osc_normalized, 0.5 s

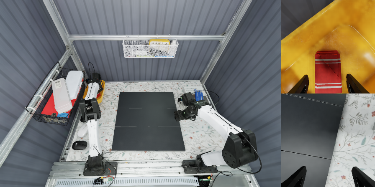R 288 -230 120, 25 4 -97, 17 -98 0, 77. L 586 457 45, 34 42 -84, 77 -64 -1, 65. Camera -113 67 887, 63 -2 -78, -2 -100 1

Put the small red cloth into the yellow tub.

[0.000, 0.000, 0.000, 0.000, 0.000, 0.000, -0.73, 0.000, -0.001, 0.079, 0.047, -0.044, -0.003, -0.47]
